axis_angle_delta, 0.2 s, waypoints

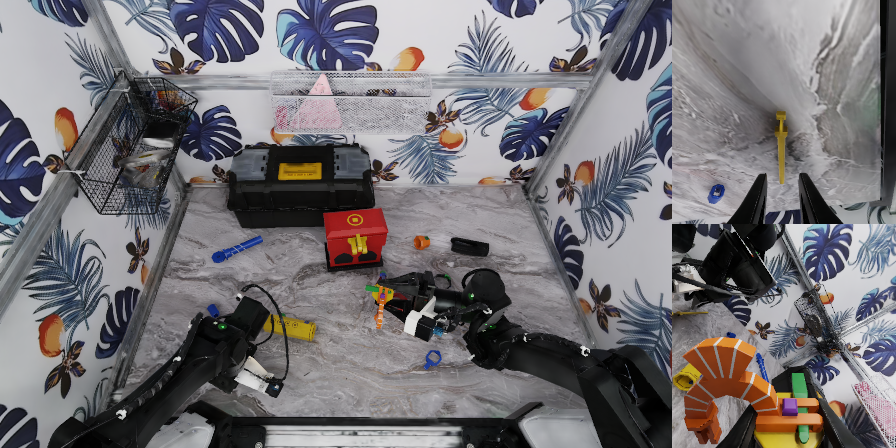R 233 -34 242, 17 98 3, 53 -12 84, 41. L 142 289 60, 14 22 -97, -91 42 -4, 25. Camera -122 54 900, 63 1 -78, 1 -100 0

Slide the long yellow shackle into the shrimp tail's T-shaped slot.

right position: 0.2 0.0 -0.2; rotation: -0.21 0.71 -0.68 1.1; gripper: 0.0
left position: 0.5 0.5 -2.0; rotation: -0.61 0.07 0.79 0.2; gripper: 2.5
